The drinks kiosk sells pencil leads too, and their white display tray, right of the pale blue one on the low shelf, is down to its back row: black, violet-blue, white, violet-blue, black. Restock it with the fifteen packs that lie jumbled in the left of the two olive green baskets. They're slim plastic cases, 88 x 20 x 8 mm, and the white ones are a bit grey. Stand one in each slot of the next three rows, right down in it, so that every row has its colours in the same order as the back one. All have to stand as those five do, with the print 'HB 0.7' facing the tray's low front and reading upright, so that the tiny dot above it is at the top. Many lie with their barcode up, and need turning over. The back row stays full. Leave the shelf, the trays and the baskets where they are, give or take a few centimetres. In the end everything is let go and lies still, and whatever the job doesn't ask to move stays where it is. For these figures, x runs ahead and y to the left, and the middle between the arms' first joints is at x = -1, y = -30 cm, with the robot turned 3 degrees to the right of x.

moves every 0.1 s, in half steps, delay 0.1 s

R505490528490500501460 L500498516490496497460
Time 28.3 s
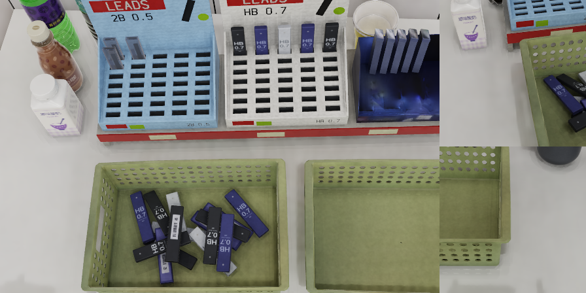C563 R579673267509552585600495492099 L428670284510549586599503488100

R508480553480500504460 L499498532479494496460
R511472565476502505460 L498494540475492495460
R512474577478502504464 L497490547477490494464
R515484585478502502477 L498490553479488494477
R518490591478502502492 L498494557479490494491
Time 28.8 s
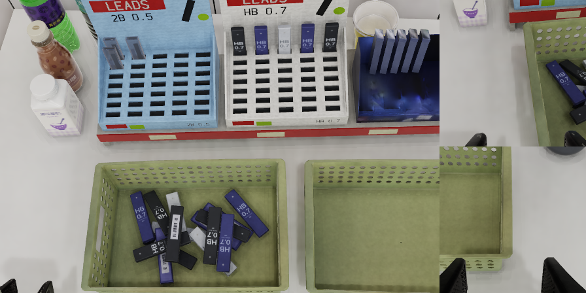C563 R580670277507564576600497493034 L428671290507562578600499492035

R518500593480502502500 L498498559479488496500
R516508593480500502500 L498502561477488496500
R510514593480498502500 L501506562477488496500
R509508563488500501500 L501502546486492497500
R484498556498490500500 L505508550485492496500
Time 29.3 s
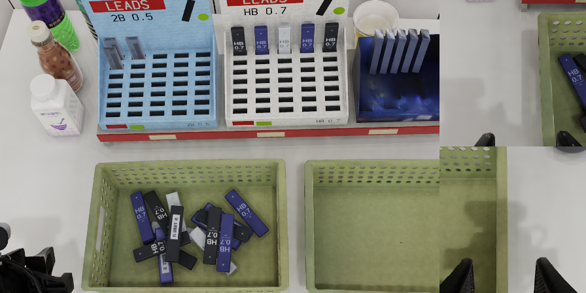C563 R583672294506576564600498493030 L427673300503576565600496500031

R462490558504480500500 L508516557481492496500
R450488564504476500500 L509520563479490496500
R441478550510474499500 L532520557481494492500
R433470535514470501500 L556520550483498492500
R438470525514474501500 L561516540485500492500
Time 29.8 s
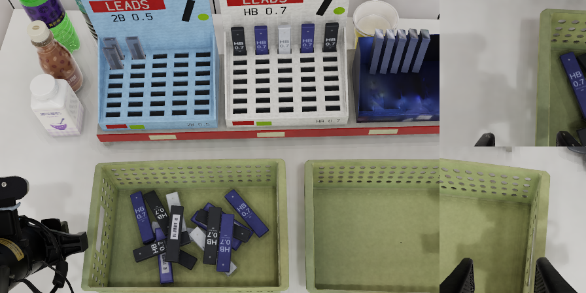C563 R573670303495575565600499508030 L430678309503585553600494505031

R435466515514474503500 L569508523491502491500
R430464507516472502500 L577500508495506488500
R436464505516474502500 L576498500497506488500
R436460499517472504500 L577494488497506488500
R437458495517474504500 L575492482499506490500
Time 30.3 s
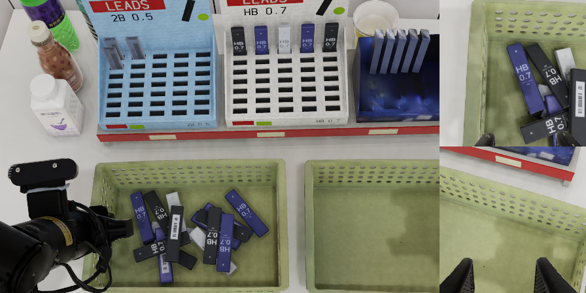C563 R559664304480570569596500529030 L445681311511588546599487501031

R441458492517474506500 L568492479499506492500
R457466494515482504500 L545494485499504494500
R465470494513486505500 L531496489
R467470493513486505500 L525496489498502498500
R471470493511488505500 L523496490
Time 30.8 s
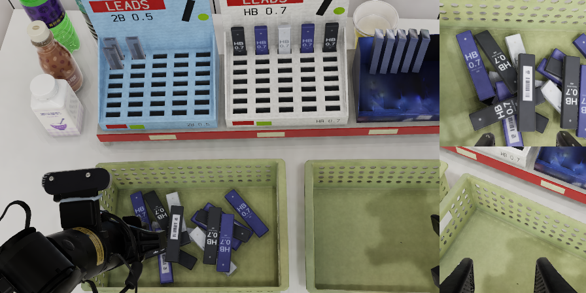C563 R549659302467564569590500543030 L456680307518588545598482497031

R477472494511490505500 L519496492498502498500
R479476496511492505500 L517498494
R481478496510492503500 L516498496
R484478498508494503500 L514498497498500500500
R486480497508494503500 L512498497
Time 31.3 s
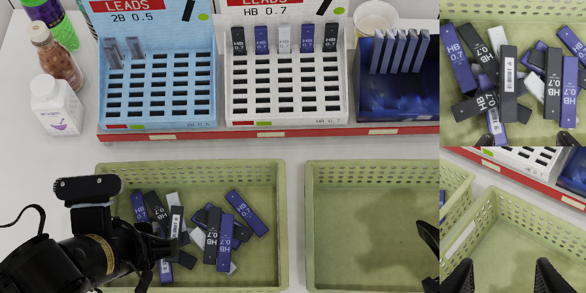C563 R544656300460561569587501549030 L460679305520588544598480495031

R486480499508494503500 L512498497500502500500
R490482501508496503500 L510498499
R494484503506498501500 L506498501
R496486502 L504498502
R498488504 L502498504
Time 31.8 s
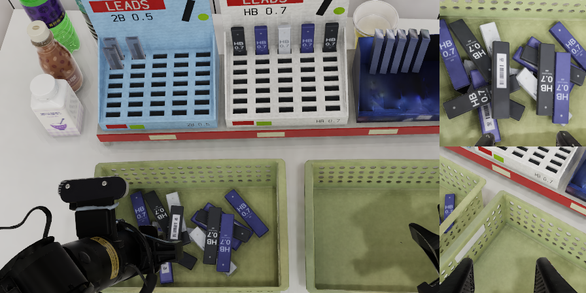C563 R542655299458559569585501552030 L462679304521588543598479494031

R500490504 L502498504
R500490504
R500490504
R500492502
R500496502
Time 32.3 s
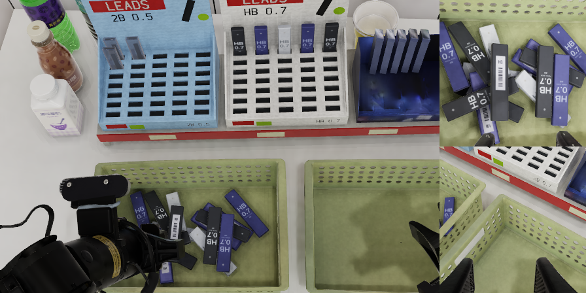C563 R542654299458558569585500552030 L462679304521588544598479494031

hold
hold
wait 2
L503518510489500509500
L508536519478502516500
L511550525468504521500
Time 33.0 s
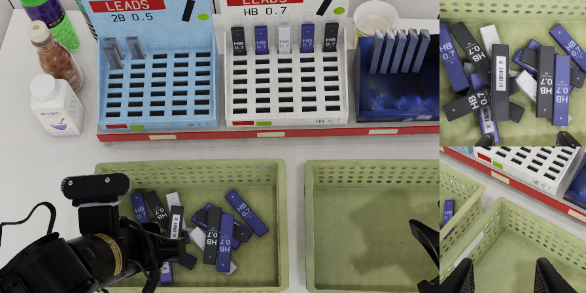C563 R542654300458558570585500552030 L462679305519589542598482495031

L511558525464506522500
L508556521466506518500
L506548517469506513500
L503540514475506509500
L503528508482504504500
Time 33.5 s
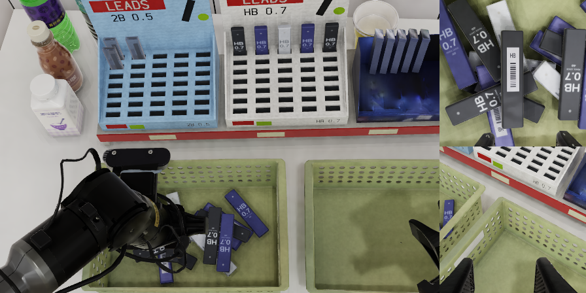C563 R542654300458558570585500552030 L464691311505598520600496495031

L501522506484502502500
L500520504486502501500
L500518504488502501500
L500518502488502501500
L500516504488502501500
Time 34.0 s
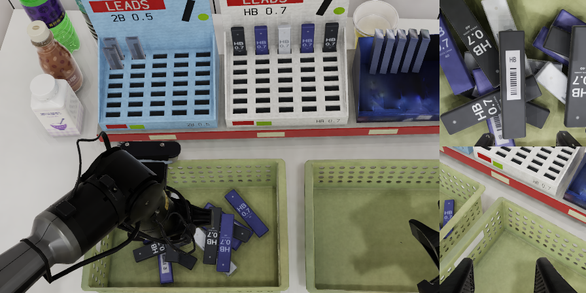C563 R542654300458558570585500552030 L465696313503599511600498493031

L500516504488502501500
L500512502490500499500
L500508498494500499500
L500502496
L502500496
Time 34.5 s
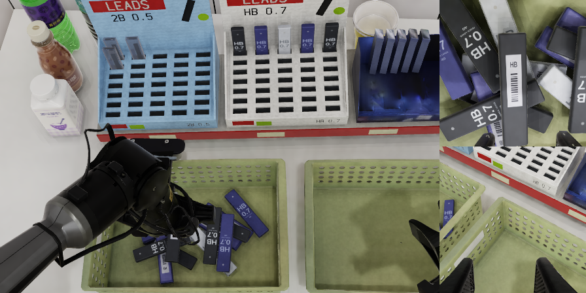C563 R542654300458558570585500552030 L465698314501600506600499493031

hold
L498522498486500499500
L494540499478498500500
L494544499476500503500
L496540498480500502500
L498532498484500504500
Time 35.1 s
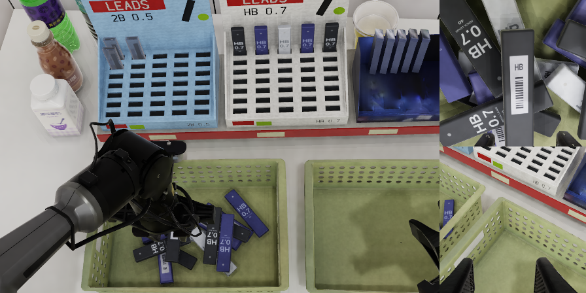C563 R542654300458558570585500552030 L464704314500600495600499493031

L498528498488500503500
L500522498490500503500
L500520498492500503500
L500516498492500503500
L500514498494500503500
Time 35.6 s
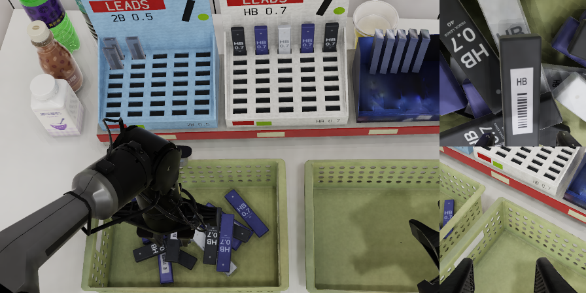C563 R542654300458558570585500552030 L464710314498599487600502493030

L500514498494500503500
L498512498
L498510498496500500500
L500506498
hold
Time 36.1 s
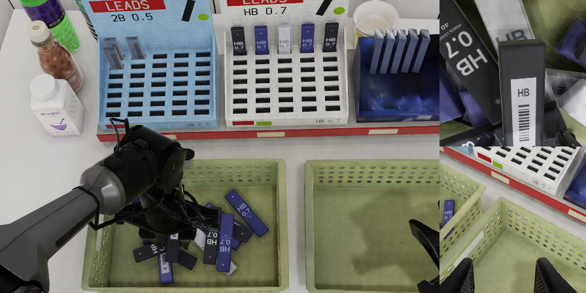C563 R542654300458558570585500552030 L463712314496599484600503493030

hold
hold
hold
R494498497502492496500 L500500500498500500482
R487496493501484492500 L500500500498500500482
R483494492501478490500 L498500500500500500490
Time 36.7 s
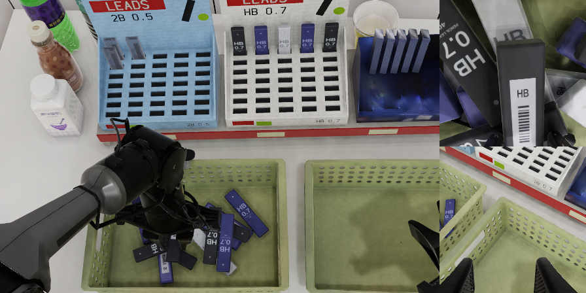C563 R541653299457557569584498554030 L464712313496599484600503493021

R483496492501476488500 L498500498500500500493
R483498490501476488500 L500486500504498498493
R481500490501476488500 L500472500510498495493
R481500492501476490500 L500444502521498488490
R481500494501476490500 L500422502528496483490
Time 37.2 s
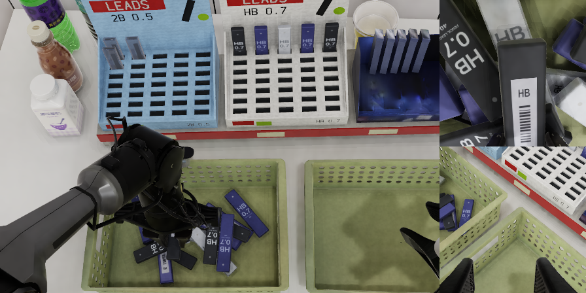C563 R538649297449556565574490567030 L464710314498599486600501493019

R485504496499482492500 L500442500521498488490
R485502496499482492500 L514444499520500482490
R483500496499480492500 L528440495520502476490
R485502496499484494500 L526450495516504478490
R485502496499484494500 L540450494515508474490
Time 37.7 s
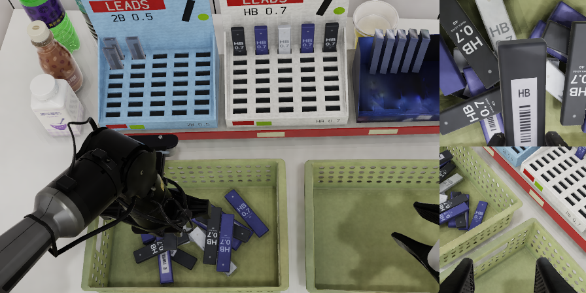C563 R535647296443556560563484576030 L465697314510600500599490494019

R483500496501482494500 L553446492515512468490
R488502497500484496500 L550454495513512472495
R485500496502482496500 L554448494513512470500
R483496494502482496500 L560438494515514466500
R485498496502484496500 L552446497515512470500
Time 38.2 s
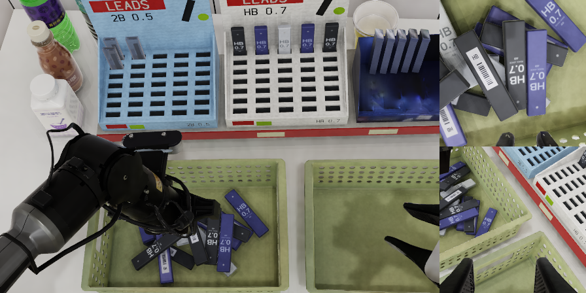C563 R532645295437554556554479581030 L473688312527596505595474486011

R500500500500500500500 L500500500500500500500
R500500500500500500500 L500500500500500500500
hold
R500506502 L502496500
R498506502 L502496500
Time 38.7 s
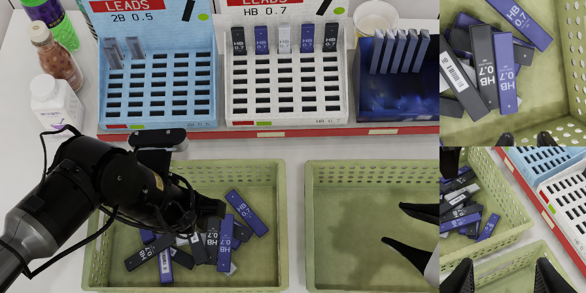C563 R531644294436553555551477583030 L476685311533594505593468483011

R498506502 L489492489509494505519
R498506504 L475486476515488510519
R500506504 L461482470524482514509
R500504502 L455480475530480513500
L468486487525486507500
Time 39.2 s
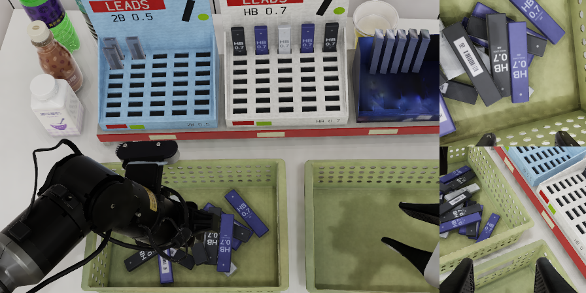C563 R531644294436553555551477583030 L472683307527595514596475486029

L474484497524486503500
L476484499524488501500
L478484498524488499500
L484486500518490500500
L480482502524488495500
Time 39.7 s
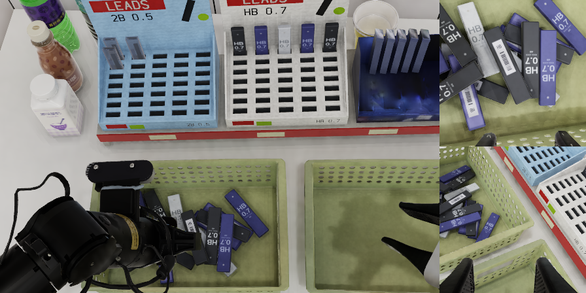C563 R532644294436554555551477583030 L466680304521593529598480491029

L474476501529486493500
L480480502523488493500
L490486505516494496500
L499494506510498497500
L502496504506500497500
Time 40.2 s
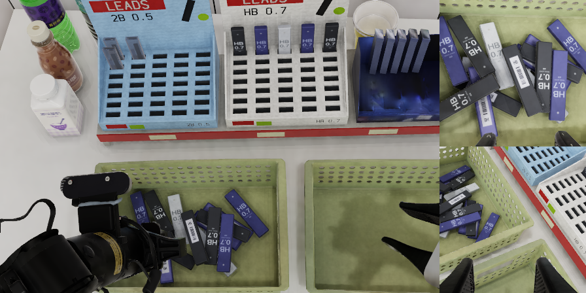C563 R532644294436554555551477583030 L462678304520589541598480495029

L502496504
L504496504
L502498504
hold
hold
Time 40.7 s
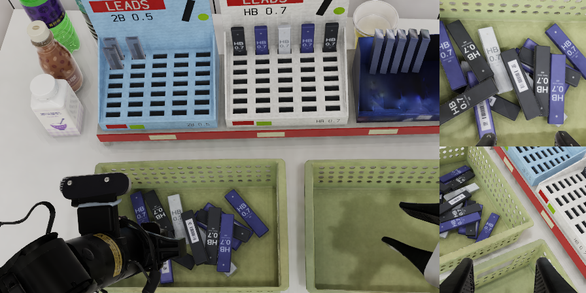C563 R532644294436554555551477583030 L463677304521588543598479495029

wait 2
L508518501486494501500
L517536504470490503500
L525550505458486502500
L529554505452486501500
L529554505452486499500
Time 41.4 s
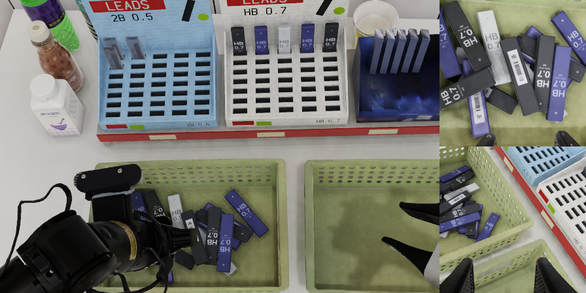C563 R532644294436554555551477583030 L465683305518593532598480504029

L529550505451484497500
L520532502466490498500
L518528502470492497500
L517526504471492495500
L517528506469490495500
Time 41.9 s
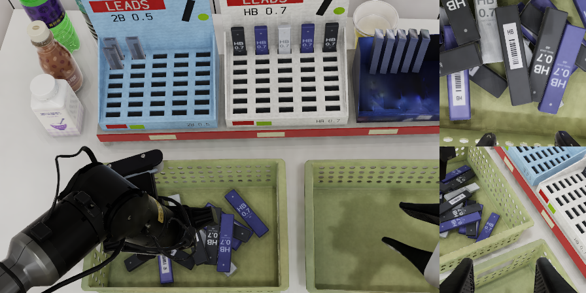C563 R532644294436554555551477583030 L470692307518598510596481518029

L512518503477494496500
L512512501481494496500
L510512501483496494500
L510512503481496494500
L510512503481496494500
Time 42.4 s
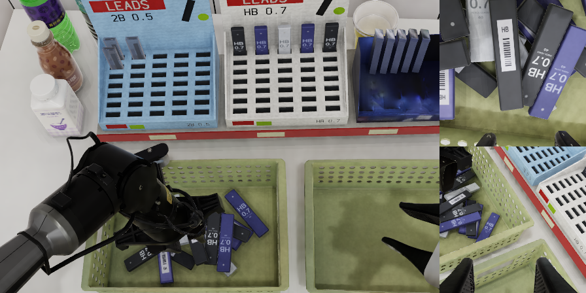C563 R532644294436554555551477583030 L472696309520598499594481527029

L510512503481496496500
L510512503483496496500
L508508501485496496500
L506502497490498497500
L506498495494500497500
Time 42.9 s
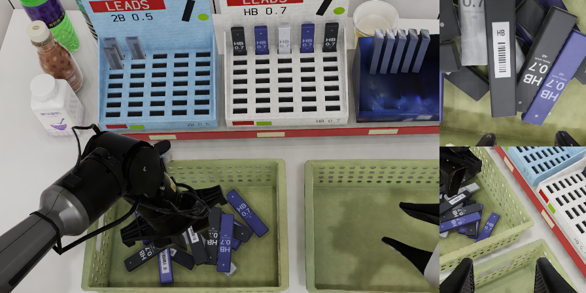C563 R532644294436554555551477583030 L473699310523597492593481532029

L504498496494502499500
L504498496494502499500
L504498496
L502498496
hold
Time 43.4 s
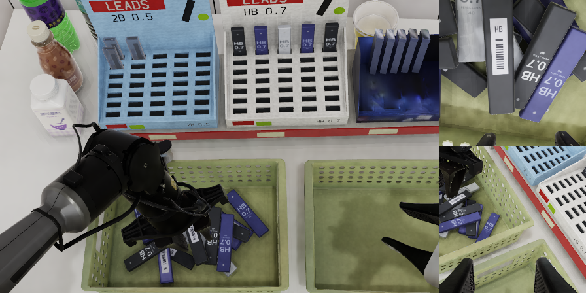C563 R532644294436554555551477583030 L474699310524597490593481532029

hold
hold
hold
hold
L503524486493502511500
L507546469486504522500
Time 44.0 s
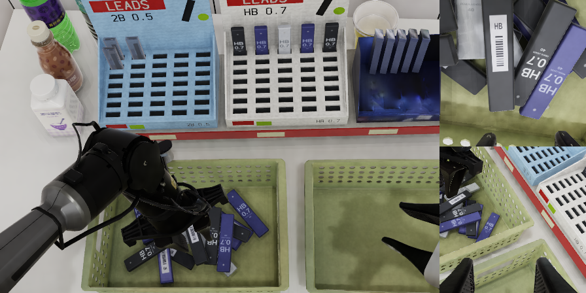C563 R532644294436554555551477583030 L474699310524596488593481532029

L503542472488502519500
L500540478492500517500
L496542484495500513500
L497544486497500510500
L495542492499500506500
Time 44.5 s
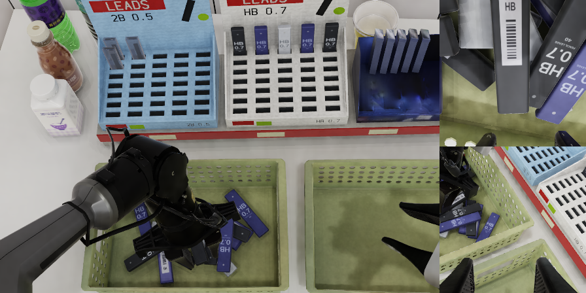C563 R532644294436554555551477583030 L475706305514597480595493531029

L498532498
L498526500
L498520500
L496518500
L494514505
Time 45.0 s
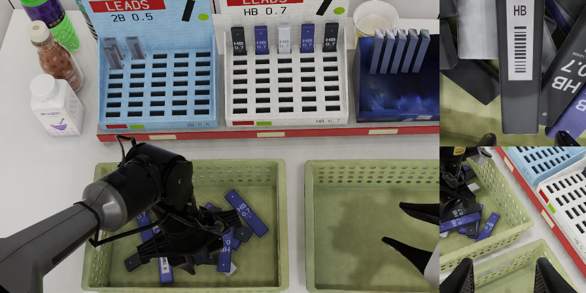C563 R532644294436554555551477583030 L475711305512597479595495532029

L493512509
L493510513
L494510517
L494508519
L494504521
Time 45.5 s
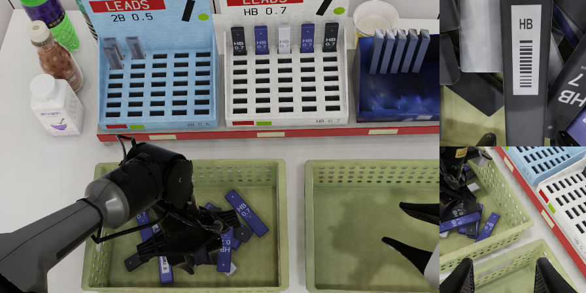C563 R532644294436554555551477583030 L474713306511597478595496532029

L496502517
L497502512
L499502510
L501502508
L501502506
L501502506
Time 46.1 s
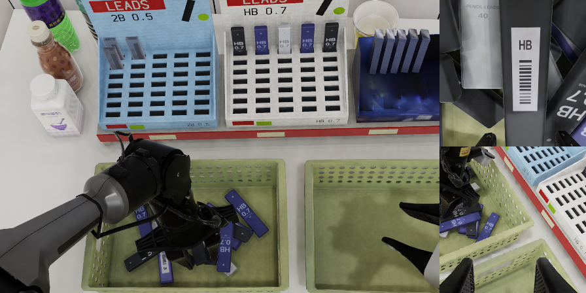C563 R532644294436554555551477583030 L473713307512597479595495532029

L498500504
hold
hold
hold
R496500498502496500500 L500500500500500500483
R490500497502490500500 L500500500500500500483
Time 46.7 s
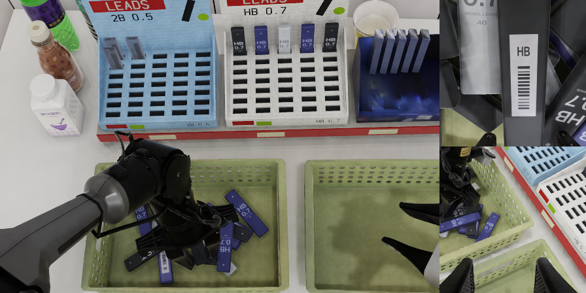C563 R532644294436554555551477583030 L473713308512597480595495531025

R485498496502486500500 L500500500500500500491
R483498496502484500500 L500500500500500500493
R483496496504484500500 L500486500502500500493
R483494496504486500500 L500472500502498500493
R483494496504486502500 L502444500508494497490
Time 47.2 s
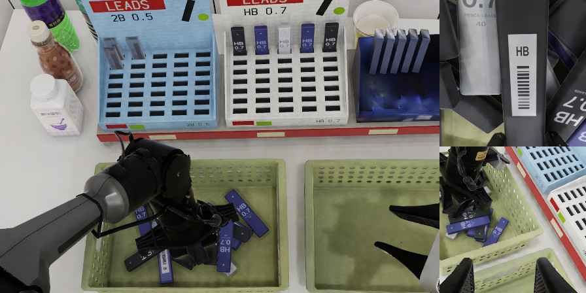C563 R529644293432553550544475586030 L474713309512597481595495531019

R483494496504486502500 L500420498513490493490
R488496497504488502500 L497434494510490495504
R488494497504490502500 L511434491512496485500
R488492497504488504500 L523430486516500476490
R490494499504492504500 L521446486512502481490
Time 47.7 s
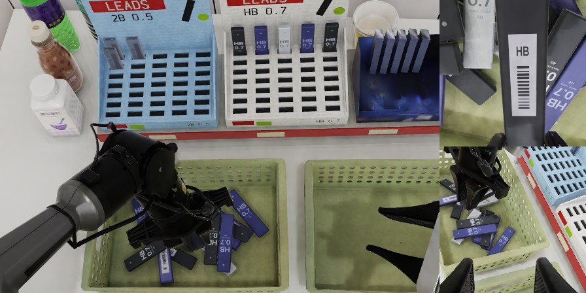C563 R527643293428552546537472589030 L474700310519598491593485535019

R488494497504490504500 L532448481509506473504
R488492497504488504500 L544446477509508467500
R486492499504486504500 L554434476512510459490
R484490498506486503500 L558426476513510456490
R484488498506486503500 L556424476513512456504
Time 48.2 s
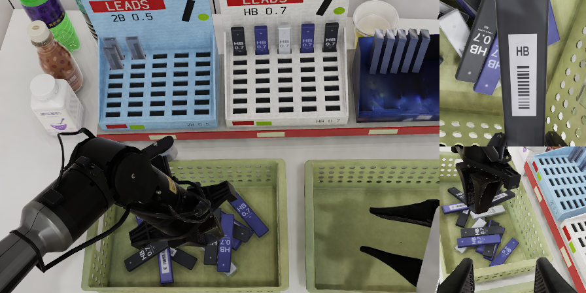C563 R524642292424550542530469590030 L481688308539592499588463529019

R486488497506486503500 L554424476513512456500
R486488497509486505500 L550420477515510456490
R488488497509488505500 L548418477517510456490
R490490497506492503500 L532442483511506469504
R490492499504492504500 L528442481513506468500
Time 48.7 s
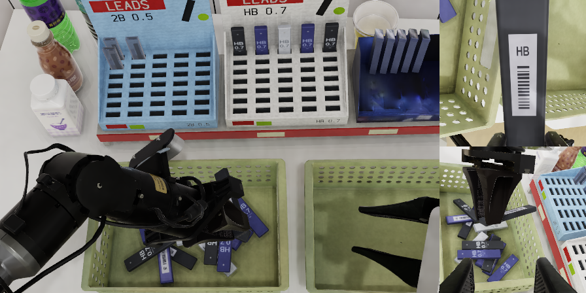C563 R522640292420546538523464591030 L491672305563577505575437518019

R490490499505490506500 L528434479513506466490
R490492497505490506500 L522446484511504473490
R490490497505490506500 L522436484513504470504
R490488499507490505500 L522428482515504466500
R492490499504492504500 L516440484513504472490
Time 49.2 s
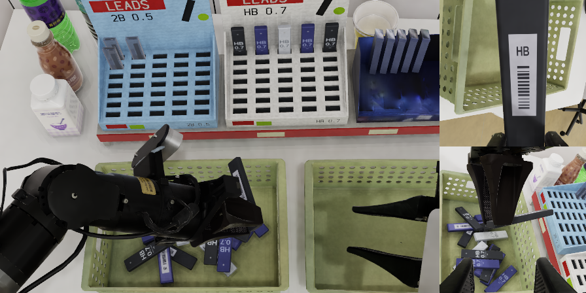C563 R520638292417543535519462591030 L496660303577563509562422510019

R492488499506492503500 L514434482515502470490
R492488499507492505500 L512426481515502468504
R492490499505492506500 L510438483513502472500
R494490501505492506500 L508438483513502472490
R494490501505494506500 L504440483513500474490
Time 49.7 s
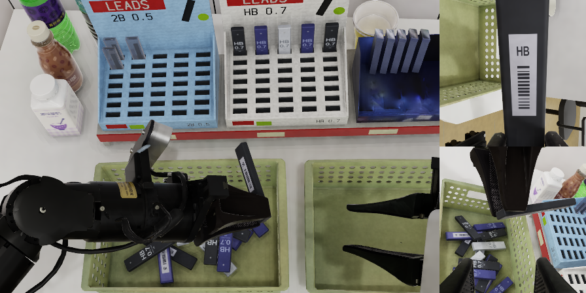C563 R519637291415540533515458590030 L499647301588546514546411500019

R494490499505494506500 L502442484511500475504
R494490501504494504500 L503452486510500479500
R494488501507494505500 L503472488548516495490
R492486499509492505500 L501486492589530509490
R490484501509490507500 L501494492621542519504
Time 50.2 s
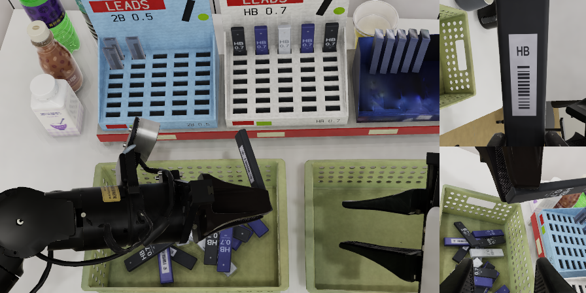C563 R518636292413538531512456589030 L499638299593533517536409481019

R490482499509490509500 L501498492631546522500
R492482501509490509500 L501498494633546522490
R492482499511490509500 L501498494633546522490
R492482501511490509500 L501498492633546522504
R492480501511490509500 L501500492633546522500
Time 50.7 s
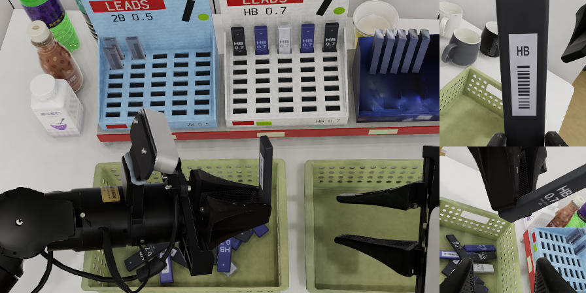C563 R517633293410532529509450586030 L499637299593533517527470408019

R492480501511492509500 L499500492633546522490
R494480501511492509500 L499500494631546522490
R496486500507494505500 L501500492588532515504
R498490500502496504500 L501500490543518508500
R498494500 L503500490508508501490
